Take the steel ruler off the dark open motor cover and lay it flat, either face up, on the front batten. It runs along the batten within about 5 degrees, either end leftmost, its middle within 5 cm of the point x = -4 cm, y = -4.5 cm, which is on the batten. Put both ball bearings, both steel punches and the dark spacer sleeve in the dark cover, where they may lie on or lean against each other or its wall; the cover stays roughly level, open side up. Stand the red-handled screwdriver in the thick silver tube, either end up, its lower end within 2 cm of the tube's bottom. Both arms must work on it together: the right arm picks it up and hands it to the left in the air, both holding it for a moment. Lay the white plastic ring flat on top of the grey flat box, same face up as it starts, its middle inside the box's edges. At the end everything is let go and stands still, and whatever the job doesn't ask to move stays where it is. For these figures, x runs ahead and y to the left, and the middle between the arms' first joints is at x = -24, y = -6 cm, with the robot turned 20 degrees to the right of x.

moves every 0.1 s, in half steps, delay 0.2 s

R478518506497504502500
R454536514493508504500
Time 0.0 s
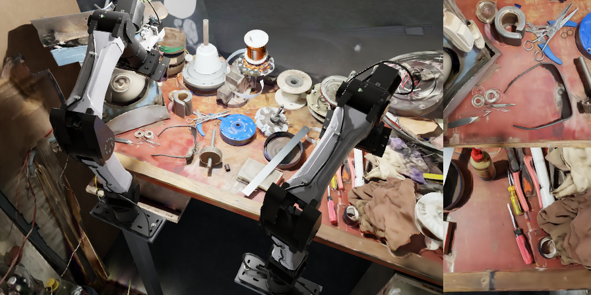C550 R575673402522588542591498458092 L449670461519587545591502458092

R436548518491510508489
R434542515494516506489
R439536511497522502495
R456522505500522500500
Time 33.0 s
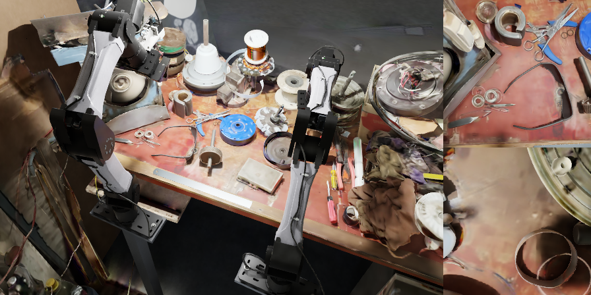C550 R570727476506597525600496492030 L449670461519587545591502458092

R505562509493502507500
R505560509493502507500
R505554504494502506500
R504544507496502505500
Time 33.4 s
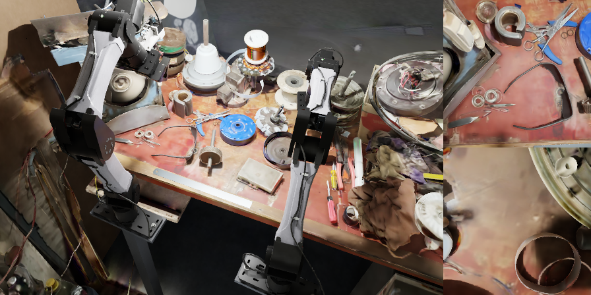C550 R570729476505597524600497492030 L449670461519587545591502458092

R504540507
R506540506496502505500
R506540506
R506540506
R507540507
R506540506
R505540509
R504540507
R507540507
R504540507
R506540506
R506540506
R504540507
R506540506
R504540507
R504540507
R506540506
R506540506
R506540506
R506540506
R504540507
R504540507
R504538507
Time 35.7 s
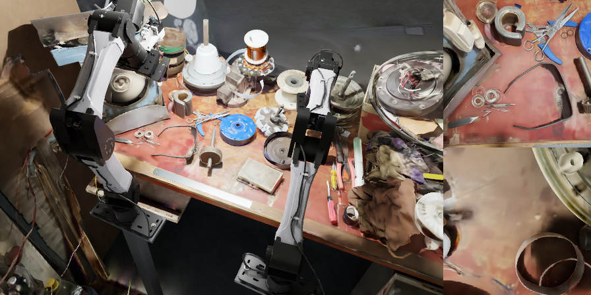C550 R570730476505597523600497492030 L449670461519587545591502458092

R504530507
R504528507
R506528506
R506534506
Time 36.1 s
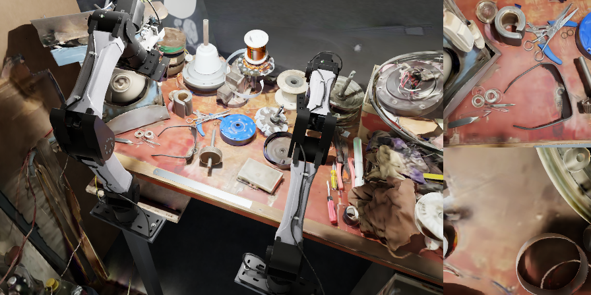C550 R570732476504598522600497492030 L449670461519587545591502458092

R505538504
R505546501
R504550500496502505500
R505542504
R507534507
R504538507
R505538504499500503500
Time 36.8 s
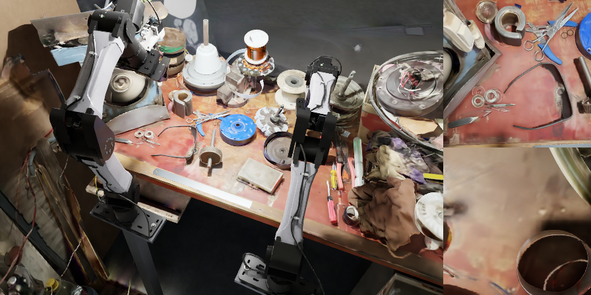C550 R570736474504598519600498492030 L449670461519587545591502458092

R506528510
R506528510
R507534507
R506538506501502502500
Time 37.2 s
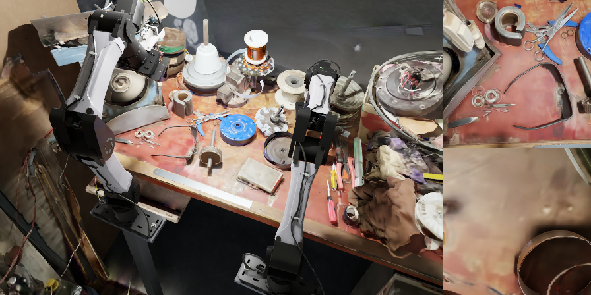C550 R570739474503598518600498492030 L449670461519587545591502458092

R507530507
R507526512
R507532507
R507534507
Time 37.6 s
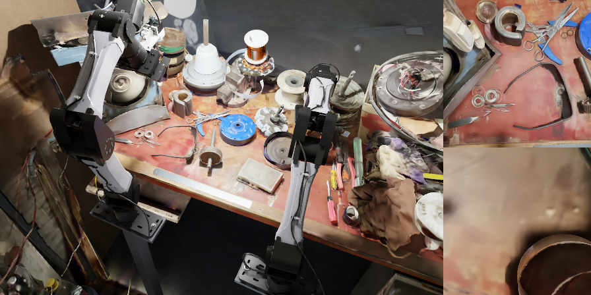C550 R570742473503599517600498492030 L449670461519587545591502458092

R507530507
R506528510
R506530510
R508526509
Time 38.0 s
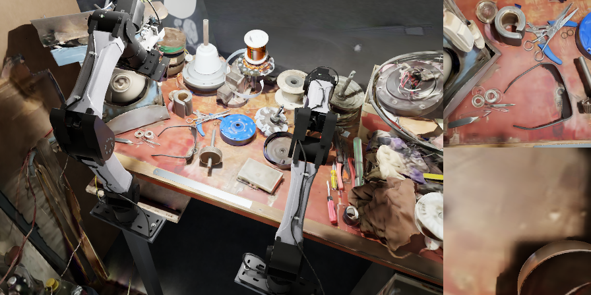C550 R570746473503599516600499492030 L449670461519587545591502458092

R508528509
R507530507
R506534506
R506536506
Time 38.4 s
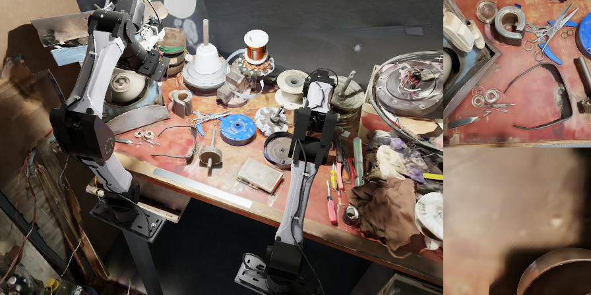C550 R570747473503599517600498492030 L449670461519587545591502458092

R506532506
R507530507
R507536507
R507540507
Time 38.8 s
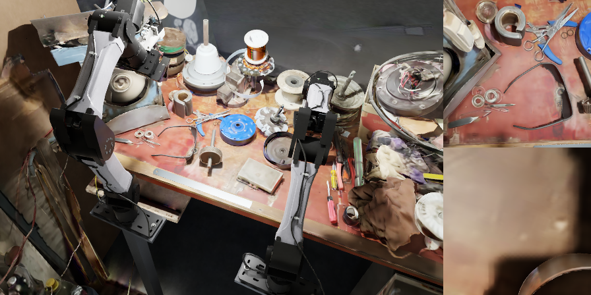C550 R570749473503599517600498492030 L449670461519587545591502458092

R500500500500500500500
hold
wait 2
R502500503502500499469
R502500503502500499469
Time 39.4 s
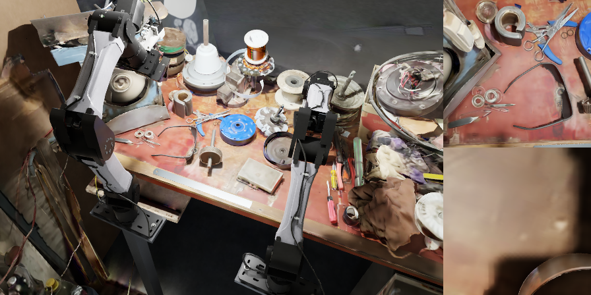C550 R570749473503599517600499492030 L449670461519587545591502458092

R502500503502500499490
R502500503502500499495
R502502503502500499495
R502502503502500499495
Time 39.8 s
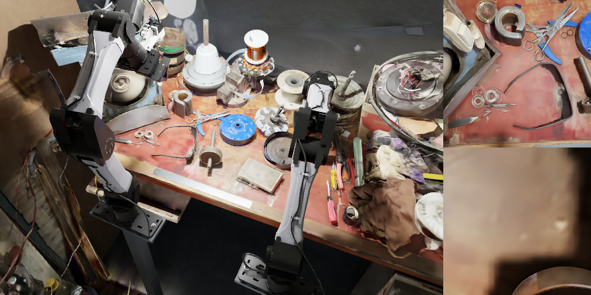C550 R570749473503599517600499492005 L449670461519587545591502458092

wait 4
R500474500
R500448500
R501418502504500500495
R502396503
R500392496
R496416490
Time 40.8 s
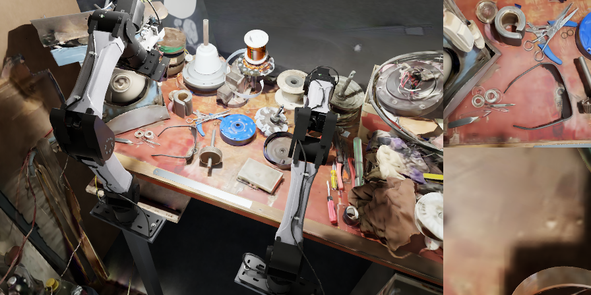C550 R570742475503598519600498492005 L449670461519587545591502458092

R494430483502500499495
R491450473500500500495
R493426476508500498495
R497416488512500497495
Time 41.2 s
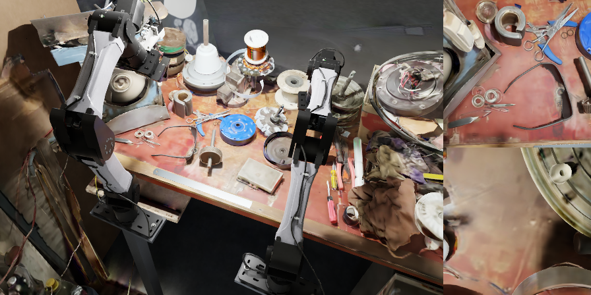C550 R571730476504597523600497492005 L449670461519587545591502458092

R480408479517500497495
R464418464514500496495
R457430461512500497495
R446440470514500496495
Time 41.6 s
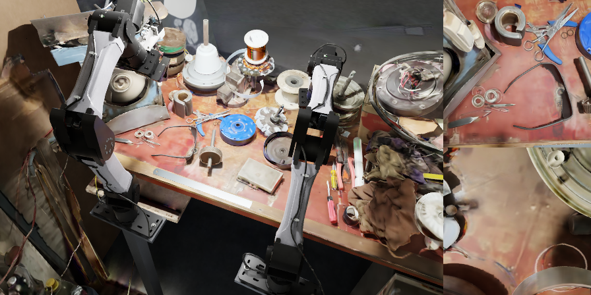C550 R569721470505597524600497492005 L449670461519587545591502458092

R436460471512502497495
R429482461506504499495
R453486477506504499495
R456482478509506499495
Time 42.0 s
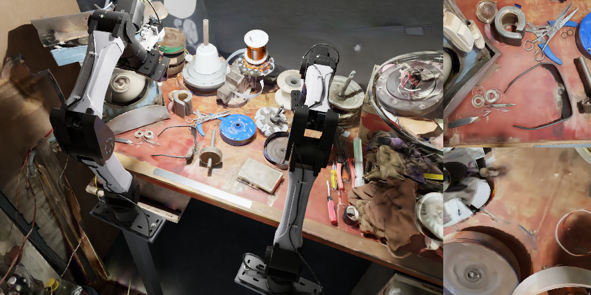C550 R559717462504597525600497495005 L449670461519587545591502458092

R455482472509508499495
R440484455506506499495
R451476474508506498495
R450478476509506499495
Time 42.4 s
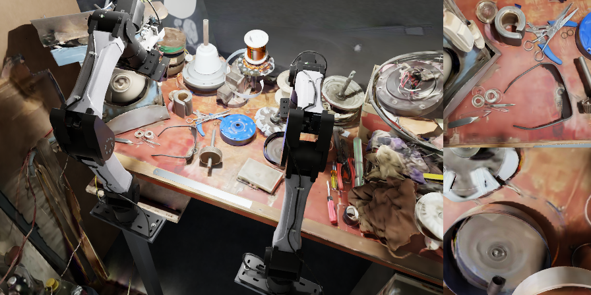C550 R551718455503597523600498495005 L449670461519587545591502458092

R451484469506508499495
R440492452502506499495
R454486467504506500495
R455484469506506499495
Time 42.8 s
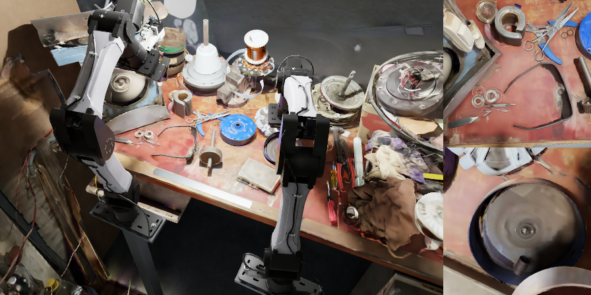C550 R542718448503598522600498496005 L449670461519587545591502458092

R452488464504508500495
R439494450502508499495
R450490465503506501495
R456498466503508501495
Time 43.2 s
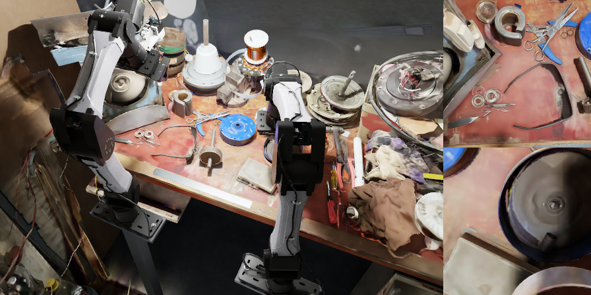C550 R535718442503598521600498496005 L449670461519587545591502458092

R455508462503508501495
R445518449500508500495
R456508466503506501495
R472524484504508500495
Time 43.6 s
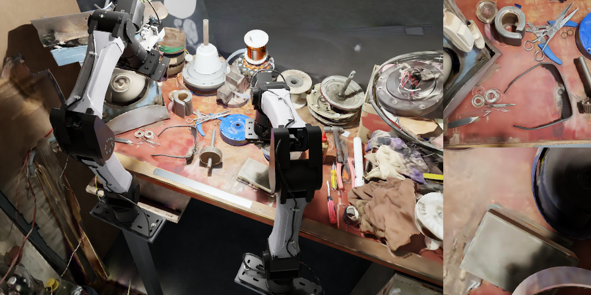C550 R526720435502598518600498497005 L449670461519587545591502458092

R487546494503510501495
R486566492500508500495
R487572498
R488576507503504501495
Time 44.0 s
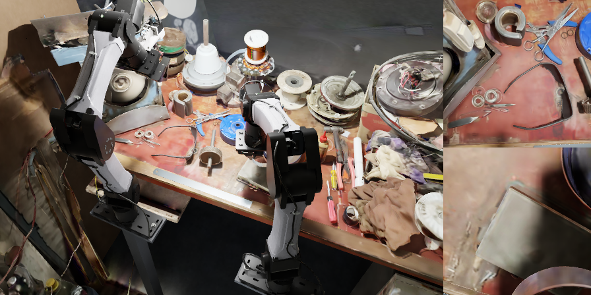C550 R521726430502599516600499496005 L449670461519587545591502458092

R493570511 L495512499499508505500
R494564513 L490522499496514512500
R496548512 L484540496492526521493
R495536510 L476554496489534528493
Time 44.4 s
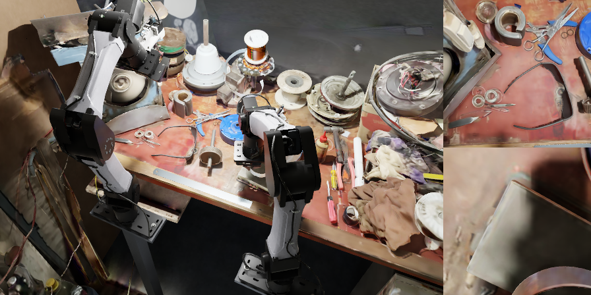C550 R520736428502599515600499496005 L449670461519587545590502457092

R495528508 L469566495486540534492
R497526502 L466568498485542537500
R497524499 L464568499486544539493
R498522497 L462568500486546539495
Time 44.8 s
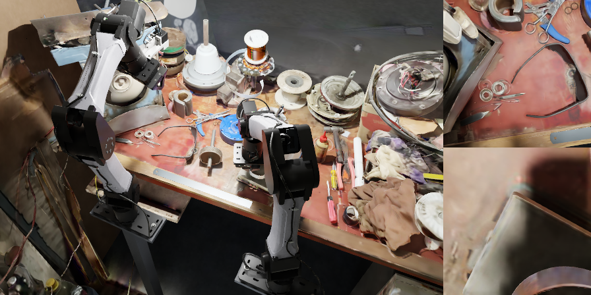C550 R520739430501598518600499496005 L447677460515591538582510444082

R498522497496504500514 L462566500488546538494
R500520496496504500512 L463564504488546538500
R499494494496504500509 L463564504488546538493
R499466494495504499500 L461564505488546538495
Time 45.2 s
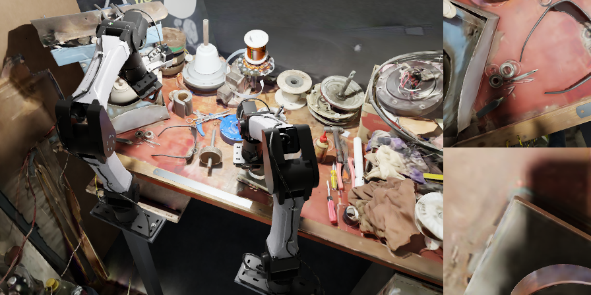C550 R520740431501598519600500496017 L442688459505596528563518425073

R500438493495504499500 L462562502490544537493
R502410496 L463558501489542535495
R504414495 L469546503492534529500
R532428476493504497506 L472542503492532529500
